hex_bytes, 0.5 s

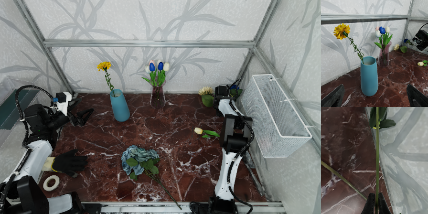R 422 810 619, 63 74 25, 78 -57 -27, 3. L -343 586 494, 65 10 76, 76 -2 -65, 95. Camera 885, 0 77 64, 100 0 0

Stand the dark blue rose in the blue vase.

84D7ED7037EB86E825FFF800800800800800800000
